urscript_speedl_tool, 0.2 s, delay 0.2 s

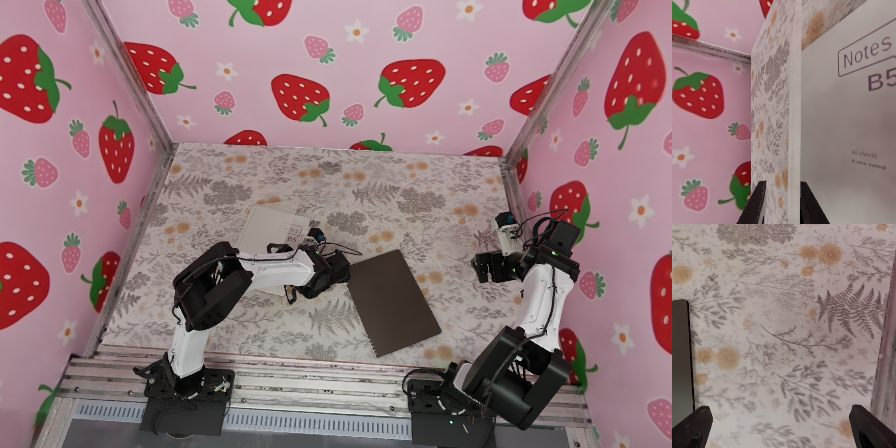R 378 819 415, -12 83 55, 98 1 20, 95. L -163 874 472, -59 38 71, 43 89 -12, 21. Camera 972, 0 85 53, 100 0 0

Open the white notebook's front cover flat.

speedl(in_tool([0.000, 0.000, 0.000, 0.00, 0.00, 0.00]), a=5) # right
rq_move(0) # right
speedl(in_tool([-0.010, -0.149, 0.015, -0.81, -0.02, -0.53]), a=5) # left
rq_move(207) # left
